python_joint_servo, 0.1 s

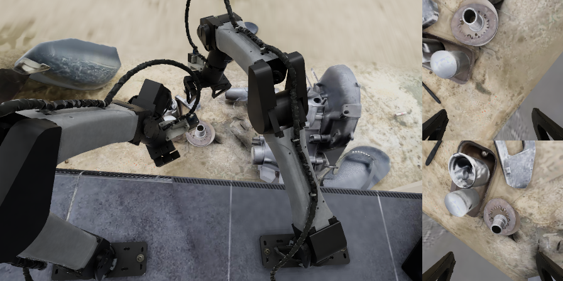R joints 20 154 136 -75 -19 -7, 448 -8 150, -16 29 -94, 41 -85 -33, 92. L joints -22 100 46 -22 4 45, 292 99 155, 21 -16 -97, -91 -39 -13, 93. Camera 18 2 776, 41 -5 -91, -5 -100 3
right.servo_j([0.349, 2.693, 2.374, -1.304, -0.337, -0.118])
right.gripper.move(0.092)
left.servo_j([-0.389, 1.737, 0.809, -0.388, 0.069, 0.783])
left.gripper.move(0.093)

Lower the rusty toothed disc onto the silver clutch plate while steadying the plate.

right.servo_j([0.344, 2.688, 2.395, -1.340, -0.336, -0.134])
right.gripper.move(0.093)
